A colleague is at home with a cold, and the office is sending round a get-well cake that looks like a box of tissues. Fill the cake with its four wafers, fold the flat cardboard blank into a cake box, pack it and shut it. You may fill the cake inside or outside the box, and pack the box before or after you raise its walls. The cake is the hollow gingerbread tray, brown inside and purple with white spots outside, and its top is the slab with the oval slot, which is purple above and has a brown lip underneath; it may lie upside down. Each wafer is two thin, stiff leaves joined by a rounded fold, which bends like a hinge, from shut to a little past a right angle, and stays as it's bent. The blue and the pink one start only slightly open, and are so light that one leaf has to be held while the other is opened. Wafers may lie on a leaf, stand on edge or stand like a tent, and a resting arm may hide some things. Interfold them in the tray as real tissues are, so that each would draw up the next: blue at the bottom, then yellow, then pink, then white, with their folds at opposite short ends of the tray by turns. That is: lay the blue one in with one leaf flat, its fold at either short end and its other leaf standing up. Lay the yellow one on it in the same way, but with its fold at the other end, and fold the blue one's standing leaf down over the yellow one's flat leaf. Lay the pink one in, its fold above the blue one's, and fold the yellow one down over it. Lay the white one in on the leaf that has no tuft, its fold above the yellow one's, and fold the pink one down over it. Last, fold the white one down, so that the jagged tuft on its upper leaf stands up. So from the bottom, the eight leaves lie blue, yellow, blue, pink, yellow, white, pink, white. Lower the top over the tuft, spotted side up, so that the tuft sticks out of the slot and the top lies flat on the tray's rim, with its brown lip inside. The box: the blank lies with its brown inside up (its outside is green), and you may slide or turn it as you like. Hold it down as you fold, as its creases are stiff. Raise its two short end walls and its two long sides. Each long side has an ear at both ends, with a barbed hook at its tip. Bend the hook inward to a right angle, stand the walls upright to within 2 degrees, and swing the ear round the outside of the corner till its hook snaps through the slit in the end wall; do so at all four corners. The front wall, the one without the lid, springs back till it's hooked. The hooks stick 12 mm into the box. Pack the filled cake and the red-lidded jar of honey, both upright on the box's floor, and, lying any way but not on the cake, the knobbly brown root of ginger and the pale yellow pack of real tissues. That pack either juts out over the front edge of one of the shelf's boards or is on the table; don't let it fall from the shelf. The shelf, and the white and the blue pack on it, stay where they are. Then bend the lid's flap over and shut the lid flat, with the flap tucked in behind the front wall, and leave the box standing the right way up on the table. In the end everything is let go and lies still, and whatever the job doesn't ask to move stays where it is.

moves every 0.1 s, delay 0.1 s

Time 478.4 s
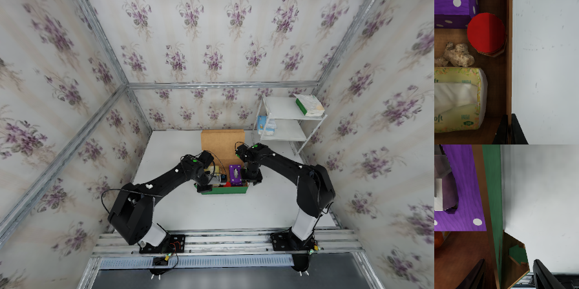C550 R543679331502599484600498500054 L491680324534594498502497400003

R498497502
R498497502
R499497502
R499497502
R499497502
R498497503
R498497503
R498497502
R499497502
R499498502
R499498502
R499498502
R499498501
R499498501
R499498501
R499498502
R499498502
R499498502
R499499501
R499498501
R497498502501500501460
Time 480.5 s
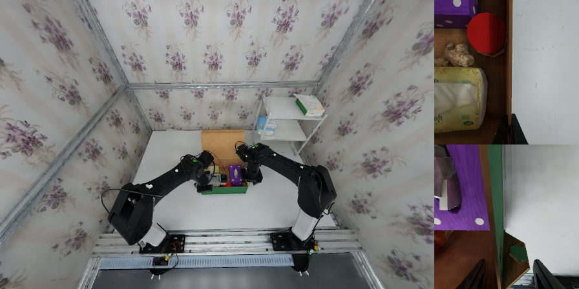C550 R543679332501599486600499500054 L491680324534594498502497400003

R495498503501500500460
R494498504501500500465
R496498505501501499484
R501499505500501497495
R500499504500501498495
